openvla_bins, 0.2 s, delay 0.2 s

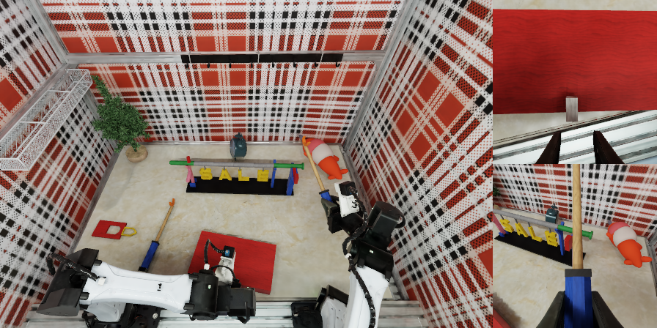R 251 112 734, -32 -45 83, 94 -27 22, 24. L -57 358 716, 12 24 96, 97 15 -16, 32. Camera 882, 0 -65 -76

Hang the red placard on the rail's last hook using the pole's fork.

128 128 128 128 128 128 0 113 123 136 126 125 127 95
